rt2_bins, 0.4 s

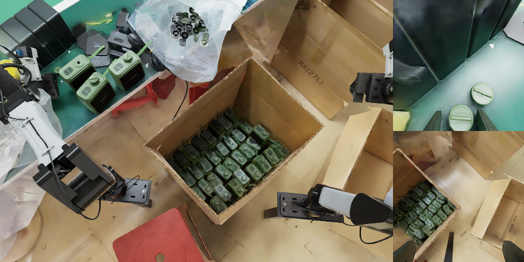R 269 -364 880, 49 -4 -87, -1 -100 4, 92. L 284 528 774, 76 14 -63, 20 -98 2, 38. Camera -99 47 1487, 34 3 -94, 9 -100 0

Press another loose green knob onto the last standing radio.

0 128 128 128 128 128 128 0 127 128 128 128 128 129 255
